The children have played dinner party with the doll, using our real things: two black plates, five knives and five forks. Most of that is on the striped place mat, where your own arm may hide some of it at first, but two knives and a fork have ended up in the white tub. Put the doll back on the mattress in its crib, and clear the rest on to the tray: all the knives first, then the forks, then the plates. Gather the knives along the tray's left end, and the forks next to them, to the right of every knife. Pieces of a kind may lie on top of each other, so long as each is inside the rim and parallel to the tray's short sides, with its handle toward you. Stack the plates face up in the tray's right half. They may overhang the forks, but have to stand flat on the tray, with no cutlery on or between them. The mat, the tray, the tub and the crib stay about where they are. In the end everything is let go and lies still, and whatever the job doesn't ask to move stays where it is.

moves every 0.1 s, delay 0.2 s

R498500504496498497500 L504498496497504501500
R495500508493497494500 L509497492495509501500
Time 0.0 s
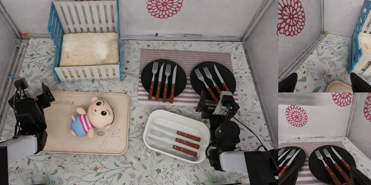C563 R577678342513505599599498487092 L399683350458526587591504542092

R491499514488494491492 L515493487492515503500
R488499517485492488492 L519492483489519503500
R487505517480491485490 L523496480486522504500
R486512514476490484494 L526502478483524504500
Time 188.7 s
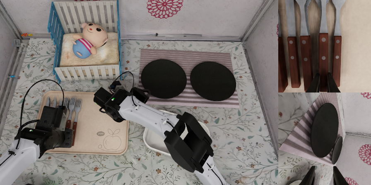C563 R512690348554553565536416540032 L433708308501596529600500494014

R503495499500499495500 L499500498
R502497499500499496500
R502498499500500497500
hold
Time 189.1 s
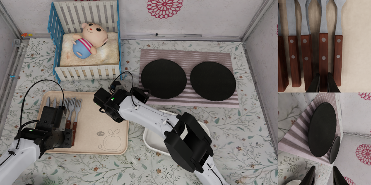C563 R512689348555551566533414540032 L432709307501596528600501494014

hold
hold
hold
hold
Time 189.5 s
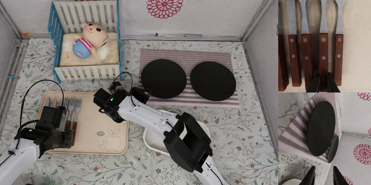C563 R513688348556550566530413540032 L432709307501596528600501494014

L500500501500500500514
L500500501500500500508
L500500501501500500506
L501500501
L501500501
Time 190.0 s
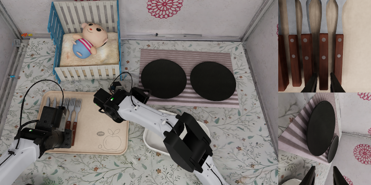C563 R513688348556550566530413540032 L432709307501596528600501494024

L501500500
L500500500
R500509504 L500486500
R500518507 L500472501
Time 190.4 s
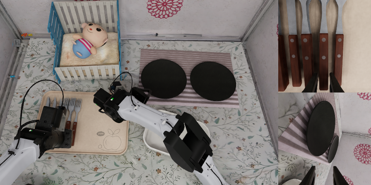C563 R513688348556550566531413539032 L432709307501596528600501494022

R500524509 L498459501
R502527510 L496451502501500500500
R503524509 L494457497
R505521509 L486463490500501501518
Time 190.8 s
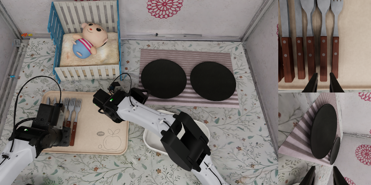C563 R511692349556550566532413539032 L432700308501595531600501494022

R505519508 L479466487502501500518
R506519507 L475464488504501500510
R506519506 L475462491507503499518
R507518505 L477463493508504499517
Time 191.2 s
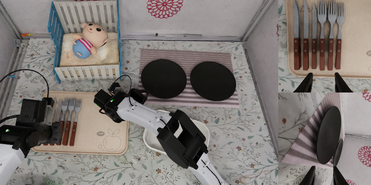C563 R511697351555550567532413538032 L426688308499593536600502497039

R507516504 L478468493508505498509
R508515504 L481468494508506498512
R508514504 L483469496508507498512
R509512504 L491474498507508498506
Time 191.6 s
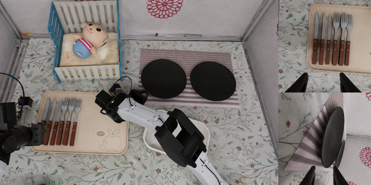C563 R511701352555550567532413538032 L415678305497590544600503501059

R511510507 L495478500506508498506
R513509509 L498481500506508498506
R512508508 L500484501505506498500
R513507509 L503487503504506498500
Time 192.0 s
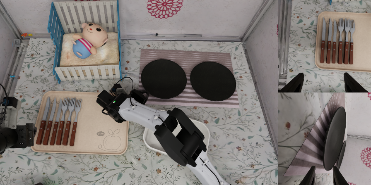C563 R512703353555550567532413538032 L409671304497587549600503500071

R512506510 L506490503504505498500
R511505509 L506491504503504497500
R511503509 L505491504503503498500
R510502508 L505491504503503498500
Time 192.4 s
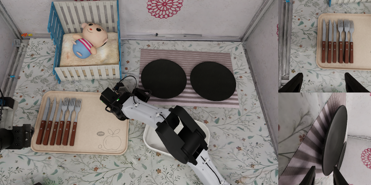C563 R515705356556550566532413539032 L408670304499586551600503498073

R510502507 L503493503502502498500
R509502506 L502496502
R509501506
R508501507
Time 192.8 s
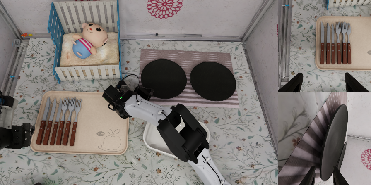C563 R517706358556550566531413539032 L409668304501585553600502495073

R507500505
R506499504
R506500502
R505500501
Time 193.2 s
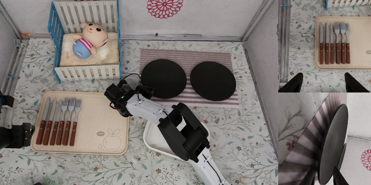C563 R518706359556550566531413539032 L409668304502585552600501495073

R506500501
R505499501
R505498501
R502496501
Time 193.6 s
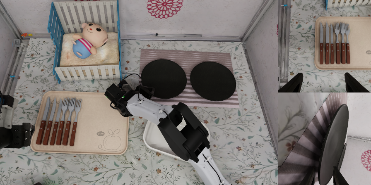C563 R518707359556550566530413540032 L409668304502585553600501495073

R500495501
R498494501
R498494501
R498494500
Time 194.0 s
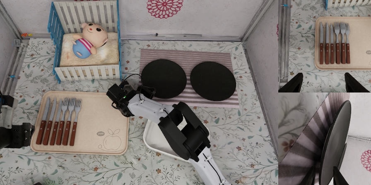C563 R520708360557550565529413541032 L409668304502585553600501495073

R498496500
R499498500
hold
hold
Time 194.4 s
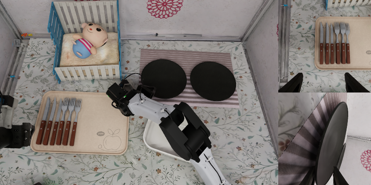C563 R519706360556550566530413540032 L409668304502585553600501495073

hold
R500501499500500500468
R500501499500500500468
R500500500500500500486
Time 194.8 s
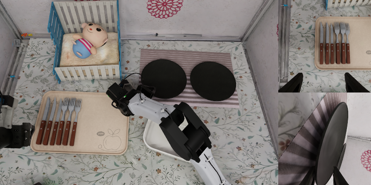C563 R519706360556550566530413540032 L409668304502585553600501495073

R499504499499500500495
R499505499498500500495
R499505499498500500495
R498490497500499500495
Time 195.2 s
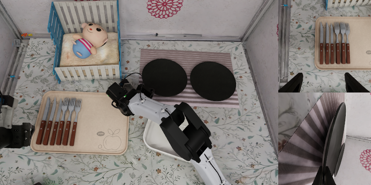C563 R519705360556549567530413539005 L409668304502585553600501495073

R495476495501498499495
R494455493503498497495
R493437491505497495496
R488426485507495494497
R486414483511494493497
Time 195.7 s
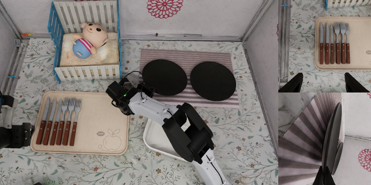C563 R519700359556549567529413540004 L409668304502585553600501495073

R492428489511496494497
R491432481512492494497
R490437471513489493497
R488446463512487492497
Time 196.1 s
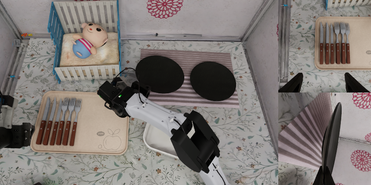C563 R513685353550549571527413541004 L409668304502585553600501495073

R483451462512485494497
R483459465512486496497
R492468480511492496497
R491470481511492497497
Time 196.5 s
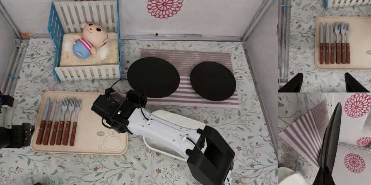C563 R507675339539547579517412544004 L409668304502585552600501495073

R487471478511490498497
R486471471511488498497
R479470467511484499497
R475472469511483501497
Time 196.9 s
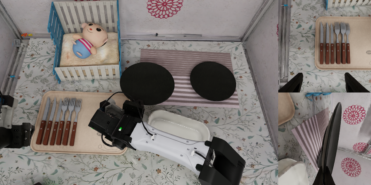C563 R503673330529547583510412546004 L409668304502585552600501495073

R480476477510486501497
R476482480509485502497
R472487480508483503497
R477488485507487503497
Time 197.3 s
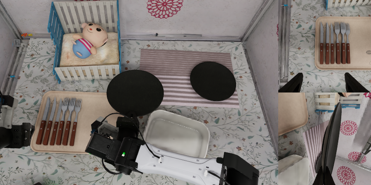C563 R496670318513545588500411545004 L409668304502585552600501495073

R471490486507484504497
R467492488507482506497
R463497485506479506497
R457497483505477507497
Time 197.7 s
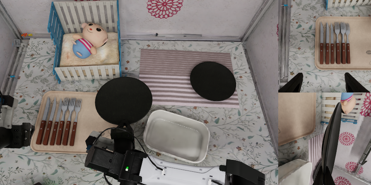C563 R489673312497546589490411545004 L409668304502585552600501495073

R458498486505479509497
R462500490505482509497
R472509496506489509497
R479517500506495509497
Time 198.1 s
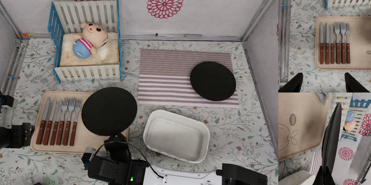C563 R481680306479548585480413544004 L409668304502585552600501495073

R484525503506499508497
R488527503505500507497
R489512504505501508497
R488505504506502510497
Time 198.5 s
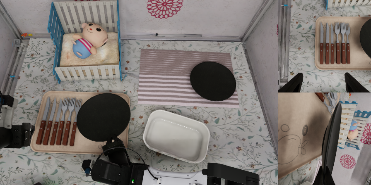C563 R477691304470548583476413542004 L409668304502585552600501495073

R488502505506502510497
R490503504506502509497
R493506504505502507497
R493503504505502507497
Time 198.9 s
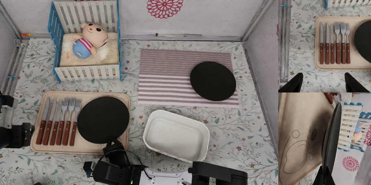C563 R476698304468547582477412542004 L409668304502585552600501495073

R492501504505502507497
R492499504506502507497
R493500504505502506497
R495502503505502505497
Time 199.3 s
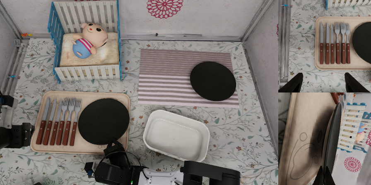C563 R476702304468547582478412541004 L409668304502585552600501495073

R496504503505503504497
R497504502504502503497
R498503502504502502497
R499502502503502501497
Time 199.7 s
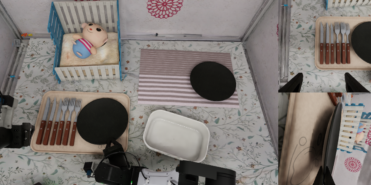C563 R475702304467545583481411540004 L409668304502585552600501495073

R500502502503502501497
R500502502503502501497
R500502502503502501497
R500501502503502501497
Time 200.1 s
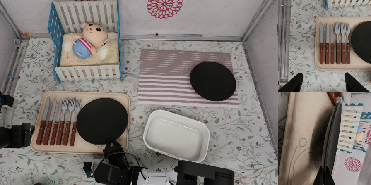C563 R475703304466544583482410540004 L409668304502585552600501495073

hold
hold
R502499501
R502499501
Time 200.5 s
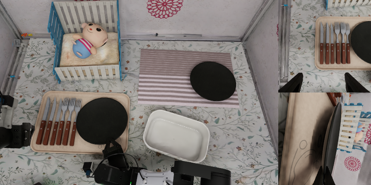C563 R474703304467542584483409538004 L409668304502585552600501495073

hold
hold
hold
hold
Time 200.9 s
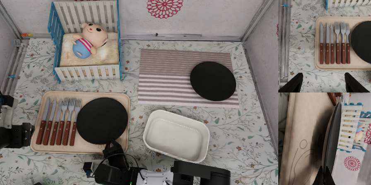C563 R474704305467542585483409538004 L409668304502585552600501495073

hold
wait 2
R499499500500500500532
R499499500500500500532
R499499500500500500522
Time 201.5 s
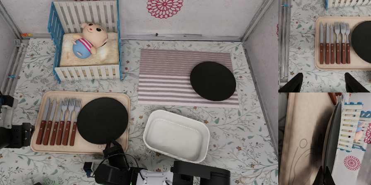C563 R475704305467541585483409538004 L409668304502585552600501495073

R497500499
R497500499
R497500499
R500497492
